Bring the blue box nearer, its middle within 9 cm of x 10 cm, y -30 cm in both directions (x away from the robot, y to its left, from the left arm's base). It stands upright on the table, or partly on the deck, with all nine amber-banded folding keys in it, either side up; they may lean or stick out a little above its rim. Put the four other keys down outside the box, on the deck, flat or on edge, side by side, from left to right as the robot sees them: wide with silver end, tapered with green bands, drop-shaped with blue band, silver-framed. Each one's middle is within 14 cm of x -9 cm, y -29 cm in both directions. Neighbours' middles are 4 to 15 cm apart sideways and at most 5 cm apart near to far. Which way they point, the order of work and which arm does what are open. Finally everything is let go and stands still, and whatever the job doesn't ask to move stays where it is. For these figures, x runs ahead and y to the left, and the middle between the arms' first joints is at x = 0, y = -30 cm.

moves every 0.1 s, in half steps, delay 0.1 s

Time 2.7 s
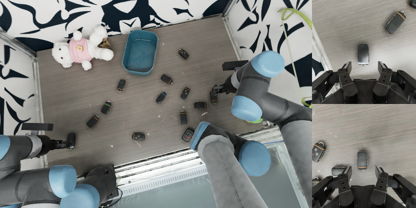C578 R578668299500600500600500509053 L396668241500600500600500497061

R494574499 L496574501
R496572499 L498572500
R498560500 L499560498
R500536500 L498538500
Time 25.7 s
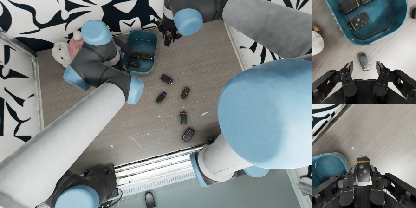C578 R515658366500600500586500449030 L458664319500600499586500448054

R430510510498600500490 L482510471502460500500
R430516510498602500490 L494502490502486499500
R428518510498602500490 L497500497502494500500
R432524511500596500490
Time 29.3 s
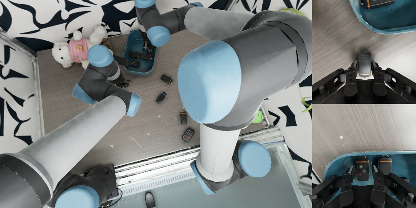C578 R491681369500600500484500401040 L454683314500600500596500472030

hold
R503478495500498500500
R509458490500496500500
R530416460500478500500
R550392434502464500500
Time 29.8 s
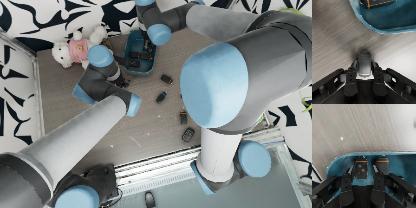C578 R492677367500600499486499401040 L454683314500600500596500472030

R574388402502446500514 L500480498
R583408392502440500514 L500458498
R591444382500434500513 L514416511500516500490
R591468382500434500500 L525390524500530498490
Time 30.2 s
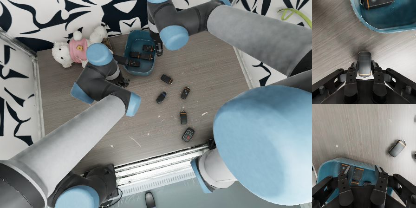C578 R505659350500600500519500402053 L454678314499600499596500471030

R591496382500434500500 L551388547502562499490
R589504383502434500500 L565406556502580499490
R589518381502434500500 L581446568502600499490
R591524382502434500500 L582472570500602498490
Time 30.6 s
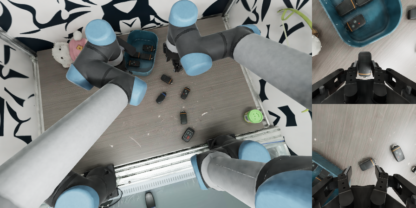C578 R521659328500600499557499418054 L463661322499600499577500436030

R585532388500436500500 L586500573500604498490
R579534397502440500500 L586508573500604498490
R556526429502458500500 L581514566500598500490
R537518455502474500500 L574516562500590500490
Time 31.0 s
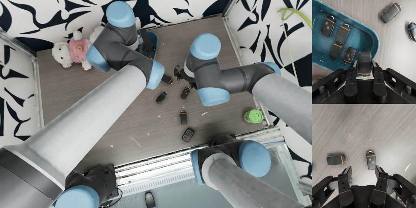C578 R536665308500600499584499446054 L478661334500600499523500403030

R513506487500492500500 L552512543500562500490
R505502495 L534508530500542498490
L516500512500516498490
L509498506500506498490
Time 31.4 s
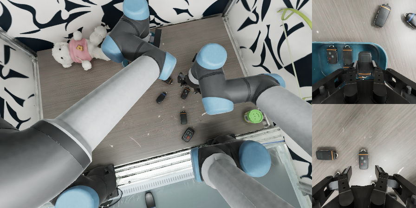C578 R540666304500600499588500452054 L486664342499600499485499401030

L504496501
L504496501
L504496501
L504496501
L502498500
L501498502
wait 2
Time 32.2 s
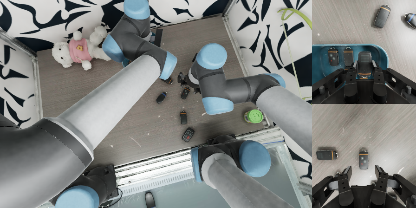C578 R540666304500600500588500452054 L487663342500600499484499401030

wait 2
R500518500 L502506500
R500538498 L505514503
R501564496 L505540505
R501576496 L505560505500498500490
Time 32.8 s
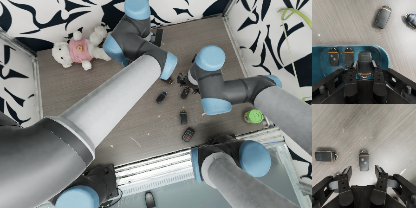C578 R539670304500600500588500452054 L488665343500600500484500401030

R501574496 L501570502
R501564494 L500566498
R501542494 L499554498
R502528492 L499546498
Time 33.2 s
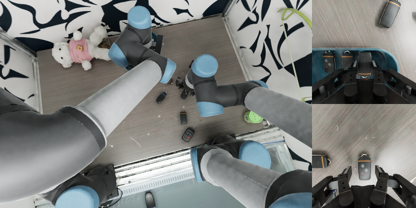C578 R539681305500600501588500452054 L488675343501600500485500401030

R501510494498500500460 L499530498
R502506492498500500460 L499522498
R501500494498500500460 L499510498
R501498494500500500464 L499508498
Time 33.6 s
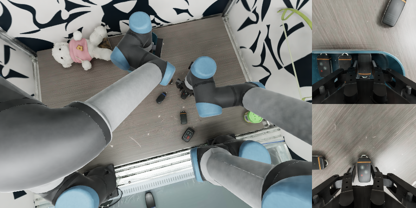C578 R539683304500600500588500452033 L488680343501600500485500401030

R501498496498500500470 L499506498500500502514
R501502496498500500470 L499506498500500502510
R503502497498500500470 L499506498500500502510
R503504497 L499504498
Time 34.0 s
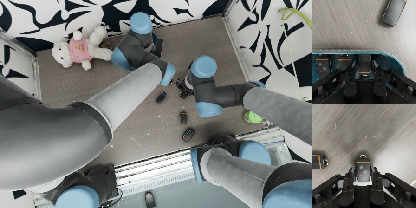C578 R539683304500600500588500452030 L488680343500600500485500401038

R501502496
R501504496
hold
hold
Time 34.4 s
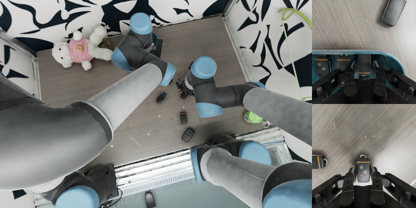C578 R540683304500600500588500452030 L488681343500600500485500401040

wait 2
L495478495500496500500
L492456490500494500500
R498478501 L467416464500476500500
R495458503 L448390441500460498500
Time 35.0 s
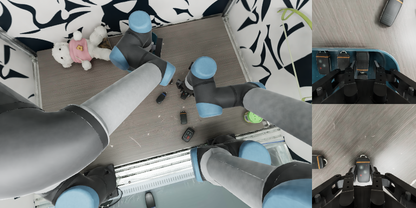C578 R540683304500600500588500452030 L487676341499600499488499401040

R473416520502516500490 L420388412500438498517
R451392536502530500490 L410406401502430499517
R415388558502550500490 L402444391502424500516
R395408570500558500490 L402466391502426500500
